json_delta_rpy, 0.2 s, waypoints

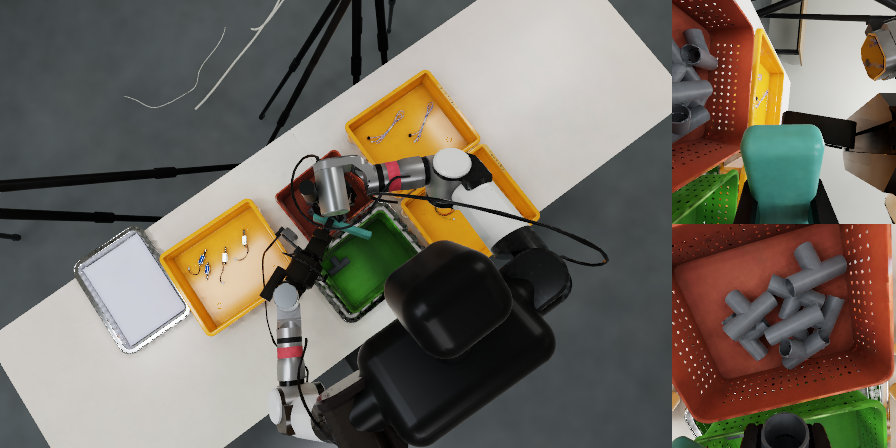R 394 -22 177, -1 -4 -100, -18 -98 4, 23. L 353 29 176, 57 -80 -18, 10 -15 98, 28. Camera 244 81 1271, 9 -6 -99, -58 -81 0

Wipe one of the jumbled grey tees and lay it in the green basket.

{"right": {"position": {"x": -2.3, "y": 1.9, "z": 0.0}, "rotation": {"roll": 0.1, "pitch": 0.2, "yaw": 0.4}, "grip": 0.00}, "left": {"position": {"x": -4.6, "y": -3.1, "z": 0.2}, "rotation": {"roll": 0.0, "pitch": -0.3, "yaw": 0.1}, "grip": 0.00}}
